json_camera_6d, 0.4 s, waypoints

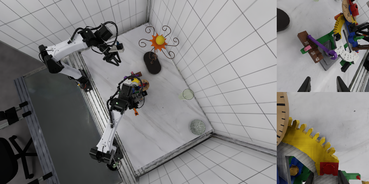R -11 52 794, 44 -1 90, 39 90 -18, 34. L -136 -199 782, 62 61 50, -23 75 -62, 38. Camera 976, 0 -17 -98
{"right": {"position": [-0.011, 0.052, 0.794], "rotation": [0.808, -0.430, -0.403, 0.391, 0.903, -0.179], "gripper": 0.034}, "left": {"position": [-0.136, -0.199, 0.782], "rotation": [0.752, -0.264, -0.603, -0.234, 0.749, -0.620], "gripper": 0.038}}

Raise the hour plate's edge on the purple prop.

{"right": {"position": [-0.020, 0.044, 0.765], "rotation": [0.707, -0.371, -0.602, 0.374, 0.919, -0.127], "gripper": 0.000}, "left": {"position": [-0.136, -0.199, 0.782], "rotation": [0.752, -0.264, -0.604, -0.234, 0.750, -0.619], "gripper": 0.039}}
